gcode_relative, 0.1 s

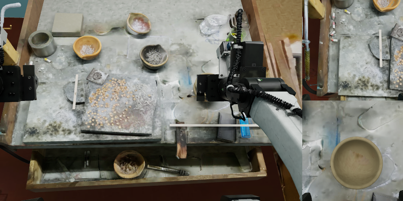R 338 -223 121, 55 2 -84, 3 -100 -1, 94. L 276 265 240, 56 4 -83, 4 -100 -2, 93. Camera -3 -1 703, 45 -6 -89, -3 -100 6

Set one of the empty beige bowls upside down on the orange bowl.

T1 G91 G1 X-0.4 Y-0.5 Z-0.1
T2 G91 G1 X0.0 Y0.0 Z0.0 A0.0 B0.0 C0.0 S93.6
